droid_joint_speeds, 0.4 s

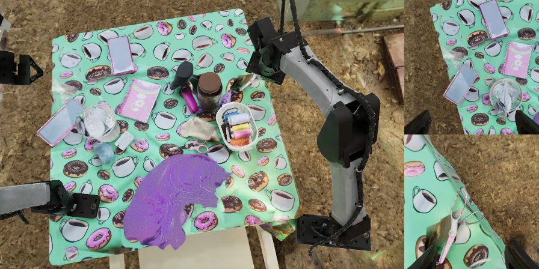R joints 30 134 120 -60 15 47, 472 -176 71, 36 -9 -93, -31 -95 -3, 75. L joints 13 78 97 -84 6 10, 278 442 289, 44 -1 -90, 0 -100 2, 93. Camera -17 -24 810, 33 4 -94, 10 -99 -1

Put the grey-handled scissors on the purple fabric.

[0.02, 0.17, 0.23, -0.08, 0.00, 0.05, 0.20, 0.00, 0.00, 0.00, 0.00, 0.00, 0.00, 0.00]
